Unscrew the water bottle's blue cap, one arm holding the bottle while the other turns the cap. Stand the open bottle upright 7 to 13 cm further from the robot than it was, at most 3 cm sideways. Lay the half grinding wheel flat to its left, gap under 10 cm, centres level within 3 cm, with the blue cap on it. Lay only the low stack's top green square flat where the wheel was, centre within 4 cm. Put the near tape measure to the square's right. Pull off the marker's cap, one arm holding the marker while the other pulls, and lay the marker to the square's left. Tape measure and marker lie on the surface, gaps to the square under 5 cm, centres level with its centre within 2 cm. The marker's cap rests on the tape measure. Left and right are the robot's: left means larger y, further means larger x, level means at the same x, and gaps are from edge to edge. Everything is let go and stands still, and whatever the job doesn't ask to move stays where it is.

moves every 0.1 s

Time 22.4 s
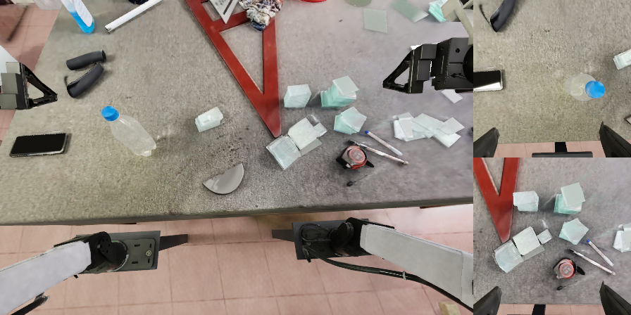C568 R583565314498587549600500505092 L411567305499589545600500502092

R501502501499502500500 L509507494499504500500
R502505503498503501500 L519513488499507501500
R504509505497506502500 L528516483499511501500
R506513507496509502500 L532513481502513502500
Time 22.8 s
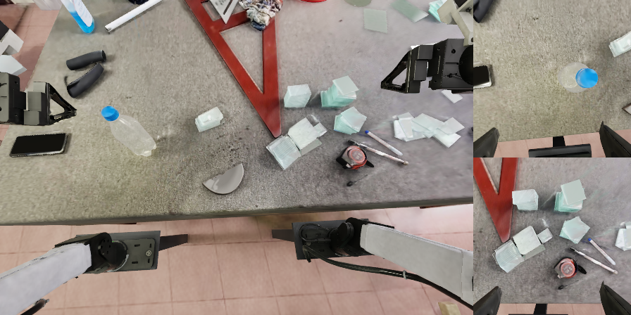C568 R583567315498588547600501503092 L417573301503591540600499494092

R507513509496511502500 L533513480502513502500
R506508508497509501500 L522508486502509502500
R507510509497510502500 L521510488501508502500
R507513511496512502500 L525514489501509502500
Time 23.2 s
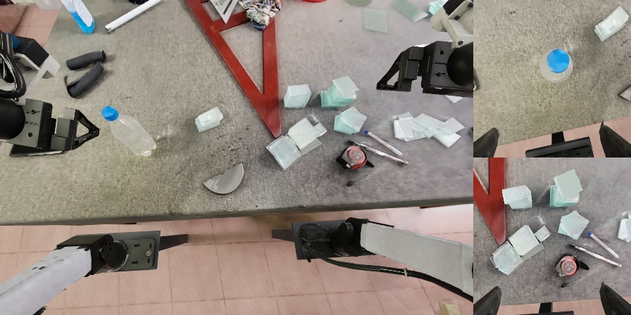C568 R585571317500591542600503494092 L426578296507592539598500480092

R509517513495514503500 L531518485500511502500
R507513511496512502500 L521510489501506502500
R507513511496512502500 L521510491501506502500
R508513512496514502500 L525514492502507501500
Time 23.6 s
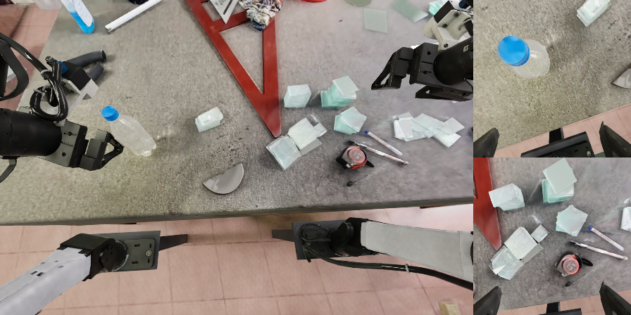C568 R587576319502594535598505482092 L436584291510593535595502468092

R509516514495515503500 L531519489500509501500
R507511511497512502500 L521512492501505501500
R508510512498513502500 L521511494501505501500
R509510513498514501500 L525514495501507501500
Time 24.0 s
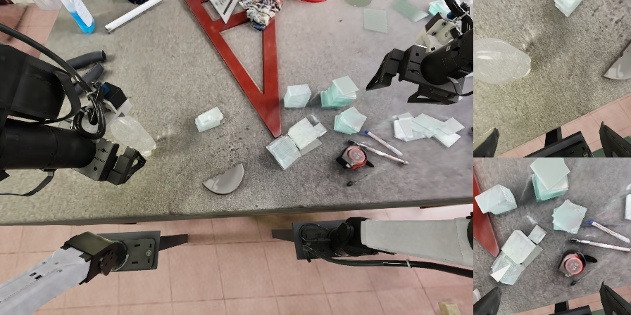C568 R588582322503596529595506470092 L445591288513594532590502457092

R510515515496515502500 L532519493500509501500
R508510513497512501500 L522513495501506500500
R509508513498513501500 L522515497500505501500
R510506515499514501500 L527518499500507501500
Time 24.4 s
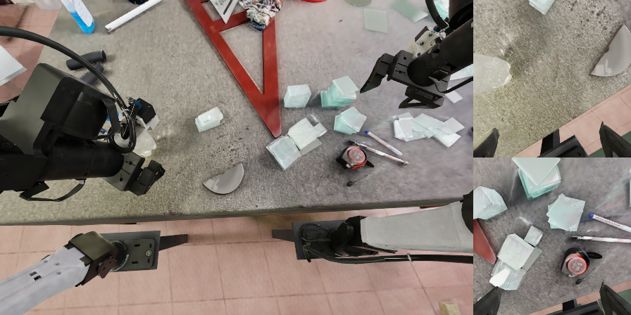C568 R590588324503598520591506459092 L454596286516594530585502447092

R512508517498516501500 L534523498498510502500
R511504515500513501500 L523517498498506502500
R512503515500513501500 L523516498499506501500
R513504516499514501500 L528517500500508501500
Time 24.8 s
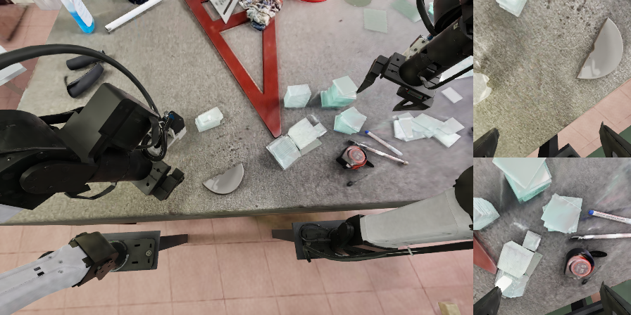C568 R591593327503599514585505448092 L463603285518595526579502439092

R513508518498516501500 L534523499498510501500
R511506514498513500500 L524518499498507502500
R511505513498513500500 L524518498498507501500
R512504515498514501500 L530518499499509500500
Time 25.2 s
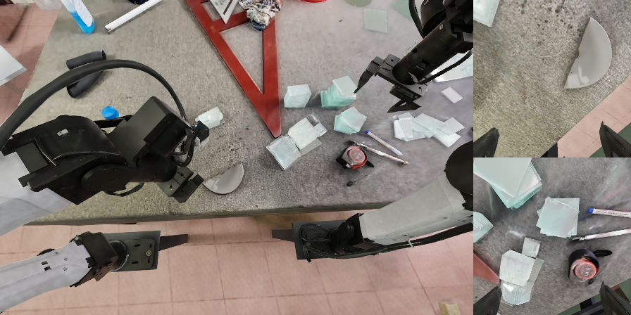C568 R593598330502600507579503438092 L473609285519596523572502431092

R514508517498516501500 L535524497498511501500
R512507514499513500500 L525519496498509501500
R511511513499513501500 L526517496498510501500
R511514514499513501500 L530517497498511500500
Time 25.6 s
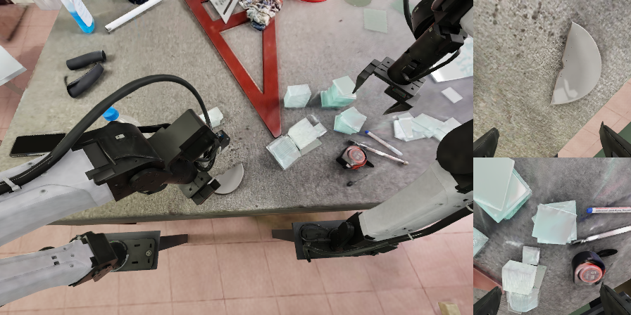C568 R595603333500600501571500429092 L481617285518596519566502425092

R512518515498514501500 L534519497498512500500
R510516516499512501500 L531513498498511499500
R508513514501509500500 L526504500499509497500
R507510513504506499500 L523497502501507496500
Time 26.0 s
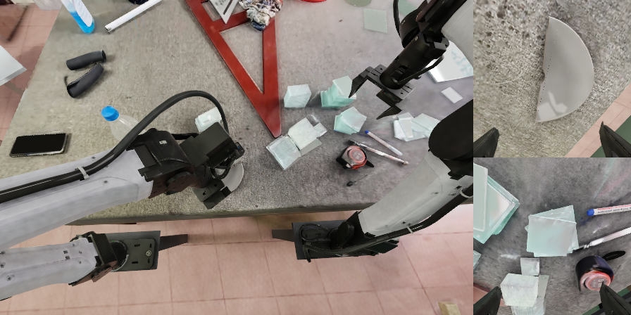C568 R597610335499600497564498423092 L486624283516598513559502419092

R506510509504505499500 L522492504502505495500
R504513503501504500500 L520491503501505495500
R504512500500503500500 L519492504501504495500
R504510502 L518492504501504495500
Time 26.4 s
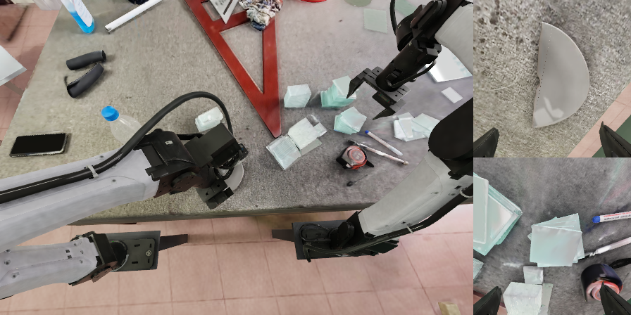C568 R597614336500600498562499422092 L488625283516598513557501418092

R504510501 L518492504502504496500
R504510501500503500500 L518491504502504496500
R504510501 L519491504502504495500
R504507502 L517491504502503495500
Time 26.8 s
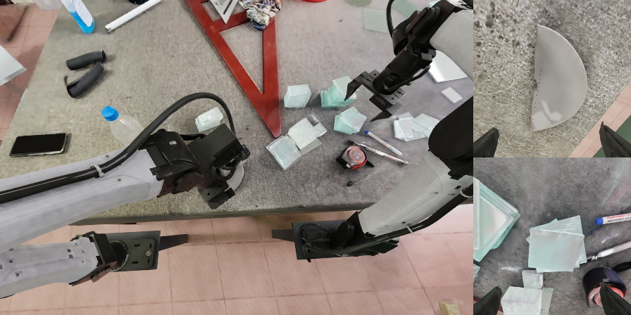C568 R597616336500600498562499421092 L489626283516598513556501417092

R504506501 L516491504502503495500
R504504502 L515491503501503496500
R504504502 L515491503501503496500
R504503502 L515491503501502496500
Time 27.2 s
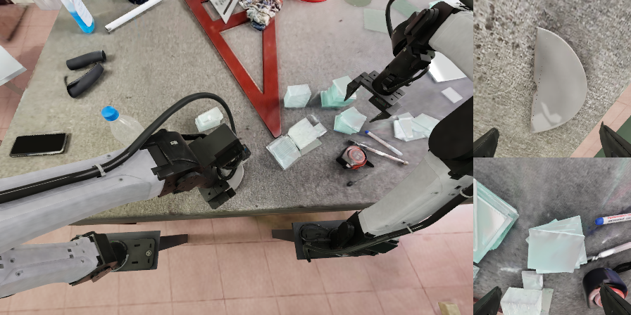C568 R597617336500600498562499421092 L489626283516598513556501417092

R504503502 L514490503501502496500
R504503502 L514490503501502496500
R504503502 L514490503501502496500
R504504502 L514491503501502496500
R504503502 L513491502501502496500
R502502501 L510493501501502497500
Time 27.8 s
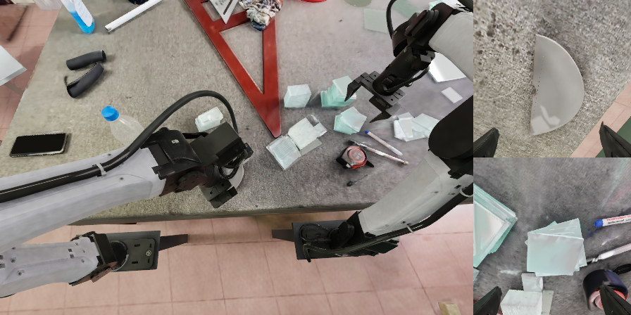C568 R598617336500600498561499421092 L490625284518598513556501417092

L509494501501502497500
L508494501501502497500
L508494501501502497500
L508494501501502497500
L508494501501502497500
L508494501501502497500
L508494502501501497500
L506495502
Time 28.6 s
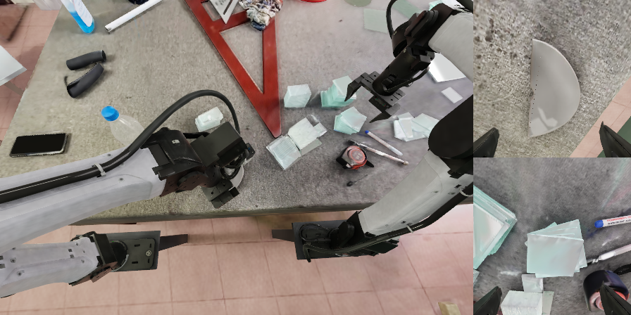C568 R598618337500600498560499420092 L492624284519597513554500416092

L504497501
L502498501
L502498501
L502498501
L502498501
L502498501
L502498501
L501498501
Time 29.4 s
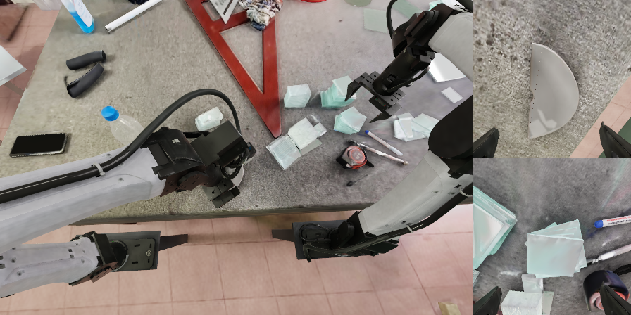C568 R598618337500600498560499420092 L492624284520597513554500416092

hold
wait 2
R501508500 L504513501500504500500
R502515501500499500500 L506524501500507500500
R502517498 L502529498499508502500
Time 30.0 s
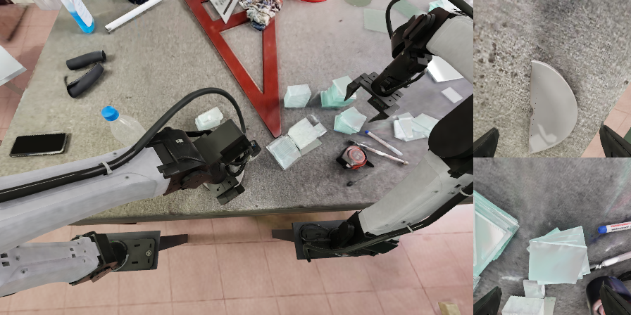C568 R599620338500600500560500420092 L497625286525595516551500414092

R500515496498498501500 L495534493497506505500
R500511496 L492534492496504506500
R499508497 L492533492496503506500
R499507497 L490531492496502506500
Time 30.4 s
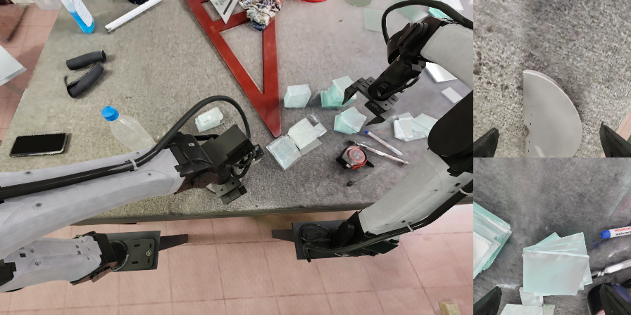C568 R599623337500600499559500420092 L499631287526596515548501412092

R498506497 L489528491496502505500
R498506497 L489526491496502505500
R498505497 L488522491496501505500
R498506498 L487519491496501505500
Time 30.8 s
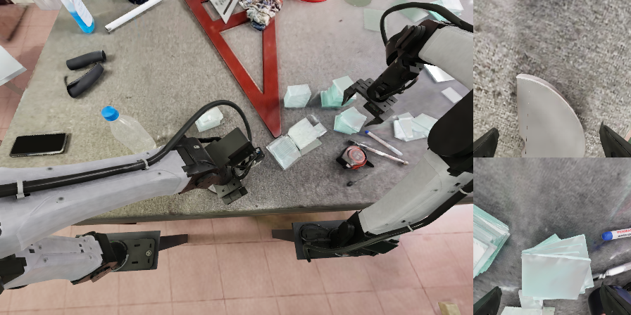C568 R599625337500600499559500420092 L499634287526596514547500412092

R498508497 L487516491497500505500
R498510497 L487516491497500505500
R498509496498498501500 L487516491497500505500
R498506497498498501500 L487516491497500505500
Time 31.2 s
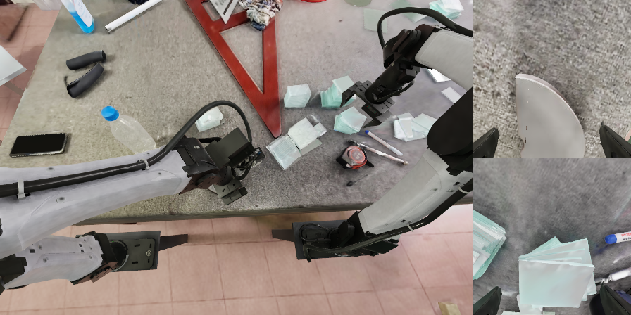C568 R599627337500600499559499420092 L499634287526596514547500412092

R498504498 L487516491497500505500
R498502498 L487516491497500505500
R499501498 L489512493497500504500
R499501498 L494507497
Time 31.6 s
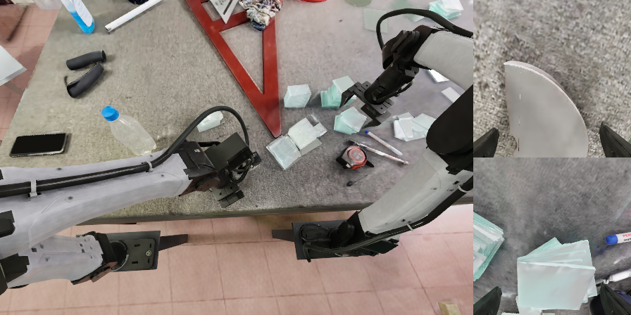C568 R599627337500600498559499420092 L497637285522597512547500412092

R498501498 L497502499
R498501498 L497502499
R498501498 L497502499
R498501498 L497502499
R498501498 L497502499
R498501498 L498501500
R499500499 L498501499
R499500499 L498501500
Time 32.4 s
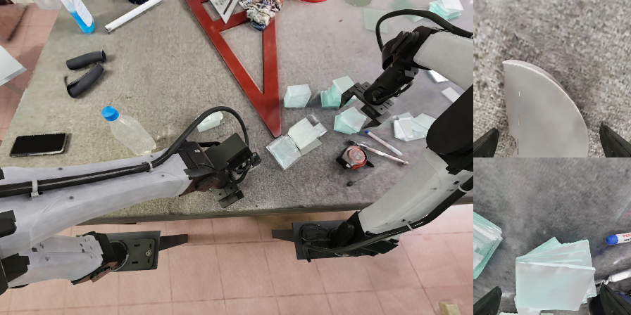C568 R599628337500600498560499420092 L497637285522597511547500412092

L498501500
L498501500
L498501500
L498501500
L498501500
L498501500
L498501500
L498501499
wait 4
R500499500500500500495 L500500500500500500495
R500499500500500500495 L500500500500500500495
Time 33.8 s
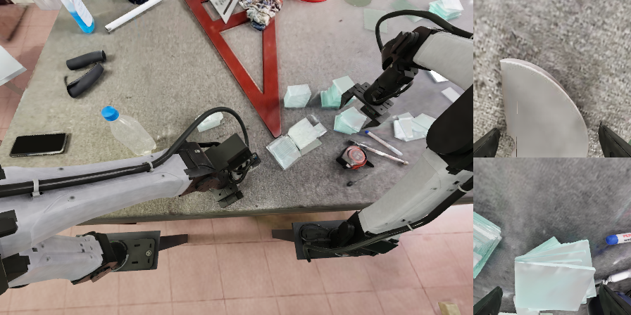C568 R599628337500600498561498421089 L497638285522597511546500411089

R500499500500500500490 L499500500500500500490
R500499500500500500490 L499500500501500500490
R500499500500500500490 L500500500501500500490
R500499500500500500490 L499500501501500501490
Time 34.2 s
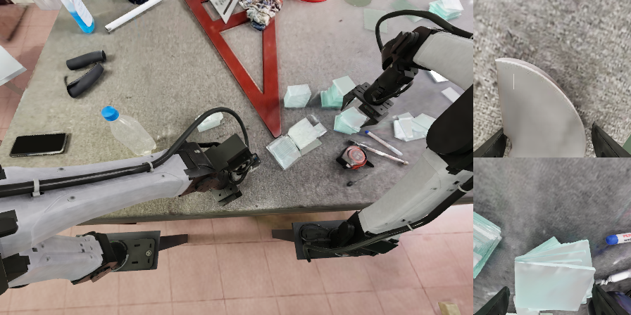C568 R599628337500600498561498421074 L497638284523597510546498411074

R500499500500500500490 L499499502501499501490
R500499501501500500490 L499499503501499501490
R500499501501500500490 L499499503502499501490
R500499500500500500490 L499499503502499501490
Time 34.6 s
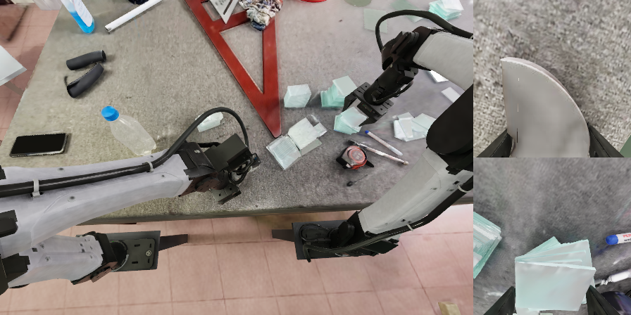C568 R599628337500600498561498421064 L497638284522597510546499411066

R500499500500500500490 L499500503501499501495
R500499500500500500495 L499499503501499501495
R500499501501500500495 L499499502501499501495
R499485501501499500495 L499486503502499501505
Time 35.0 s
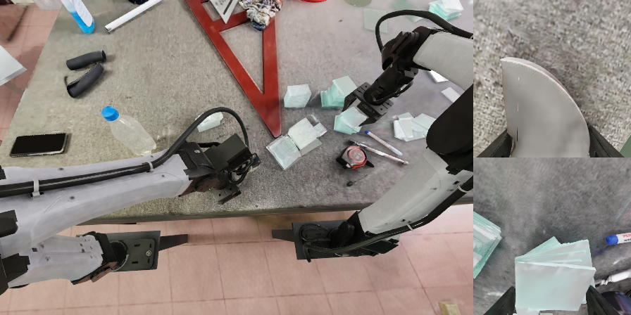C568 R599628336499600497561498421064 L497638284522597510546498411066

R499470499500499500505 L499472503
R483459495502496499500 L495452513502497500500
R469452496507493498500 L497434527505495496500
R458459490508491498500 L500434543508493491500
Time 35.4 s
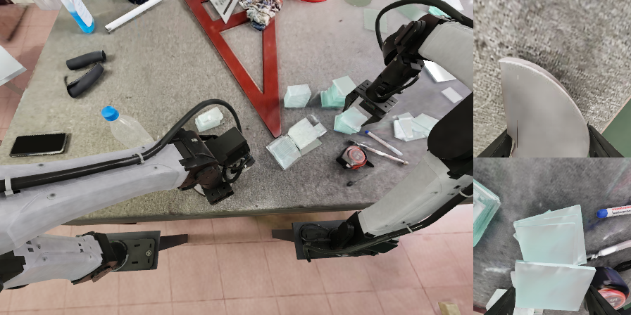C568 R593620332499600494565496424064 L490631283512599503549497413066

R455470487507490498500 L502442552511492488500
R458484482504492499500 L495455549510493491500
R470493485502496500500 L496465535507495493500
R470494486502496500500 L495468536507495493500
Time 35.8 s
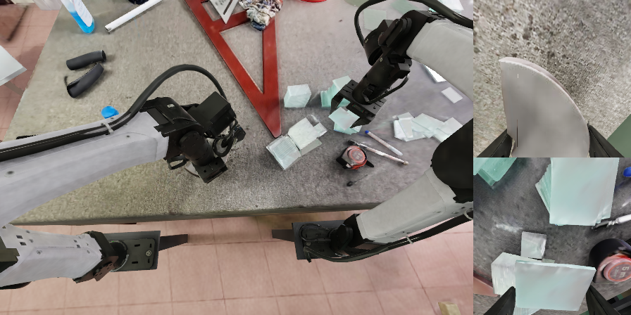C568 R581616327499600495573497432064 L486624294514599507556498417066

R467493486504496500500 L495468541507495493500
R460492483504494500500 L490469546507493494500
R468491488505496500500 L495474539507495495500
R469493488505497500500 L494478538506495496500
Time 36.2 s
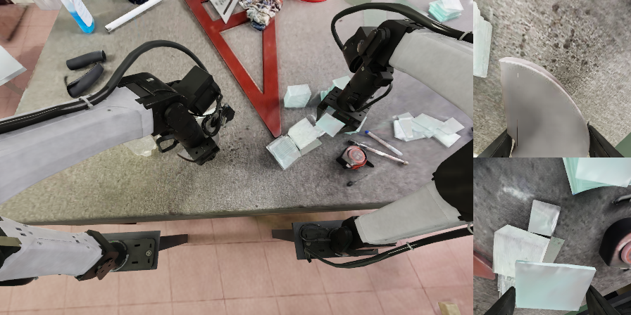C568 R570616321500600495579497438064 L480620305516598511563498422066

R467496487504496500500 L491479540505494496500
R461497482503495500500 L487477547506493496500
R469495488504497500500 L491477540506494496500
R470495487504497501500 L491477538506494496500
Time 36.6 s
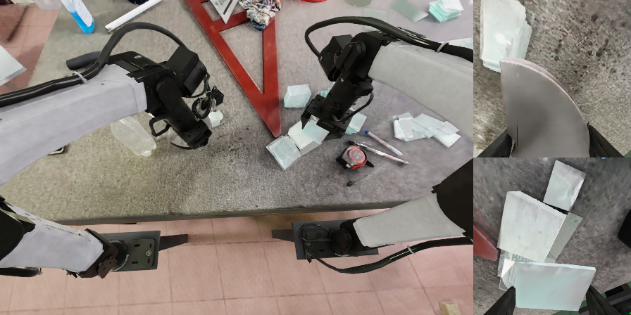C568 R559617316501600494584496445064 L474618315515598511569498428066

R467496486505497501500 L489477540506494497500
R461497482504495501500 L485477545506492497500
R469496487504497501500 L488478539507493497500
R470497487504497501500 L486479537507492497500
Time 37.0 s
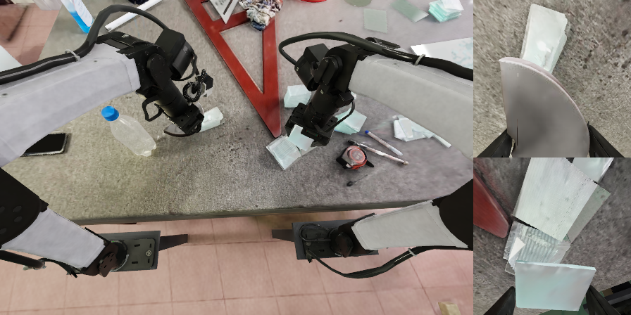C568 R548618310501600495588496452064 L468617324514598513575498434066

R467498486504497501500 L483479538506491497500
R461498482503495501500 L478479543506489498500
R470497487503498501500 L482481537507491498500
R470498487503498501500 L481482534507490498500
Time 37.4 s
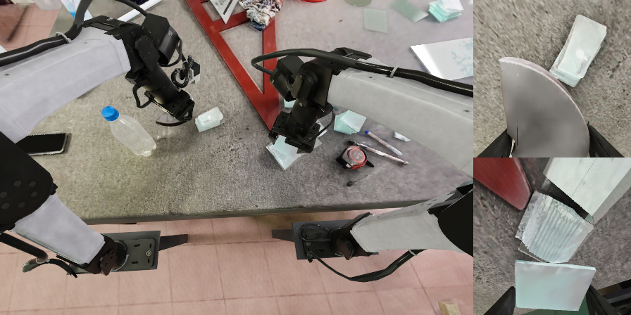C568 R538618305502600495591496460064 L461616333513598514581498441066

R467500485503497501500 L477482534507488498500
R461502482503495501500 L471482539507486498500
R470502486502497501500 L476483533506487499500
R471505487501498500500 L477485529506488499500
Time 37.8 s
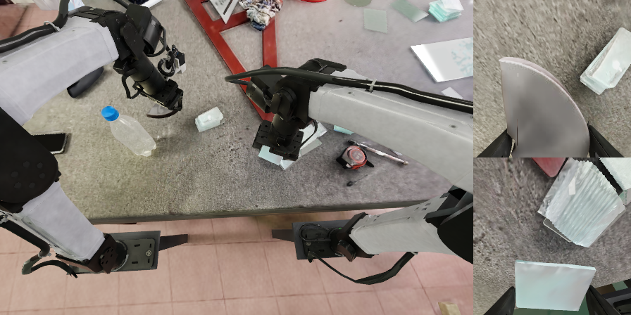C568 R527619300501600497594498467064 L452616340511598515587498451066

R467509486501497500500 L477485527506487499500
R460510483501495500500 L474486529507486500500
R468506488502497501500 L477485526507488500500
R467506491502497501500 L471488523507488500500
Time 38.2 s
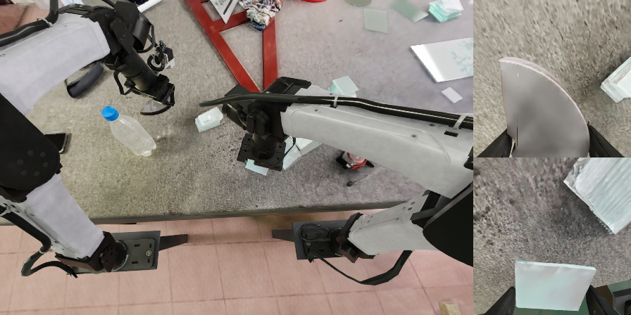C568 R518623293503600496597496475064 L445618344510598516592497461066

R462507491503497502500 L467489523507488501500
R456509488503495502500 L460492524507486501500
R464505491503497502500 L467492522507489501500
R468507494503498503500 L467495517507491501500
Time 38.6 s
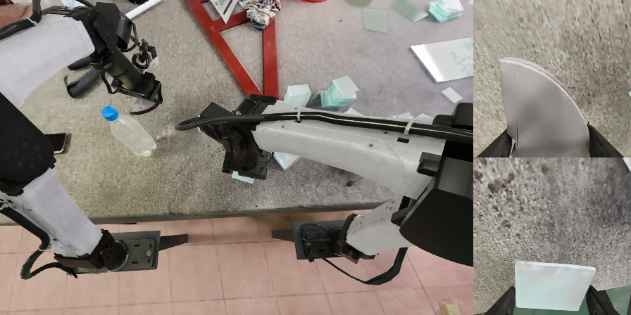C568 R509627288504600496598495482064 L435620347508598518596497471066

R468511495503498503500 L464497512507493501500
R465516492503496503500 L459503506506493501500
R472511494502498502500 L467501501504495502500
R481510499 L470499499504498502500
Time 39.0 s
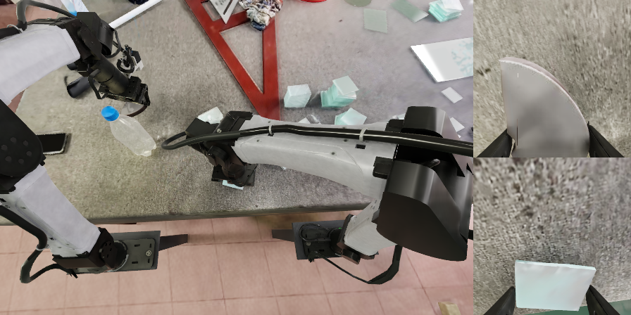C568 R502633285504600497599495487064 L423625347507598518598497479066

R485511504503502503500 L468498498506500502500
R487516503503501503500 L465501495506501501500
R493514500 L471494497506501501500
R499511497 L473490500508501501500
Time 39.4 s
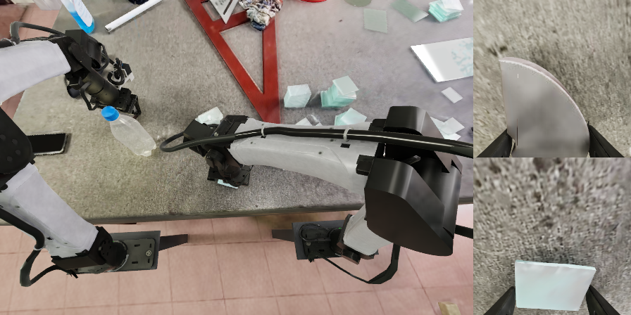C568 R499636287501600499599499487064 L413632343506599516598497480066

R499507497 L477490503509502501500
R498505498 L480491501508502501500
R498505498 L480488502508502501500
R499505497 L484484506509501501500
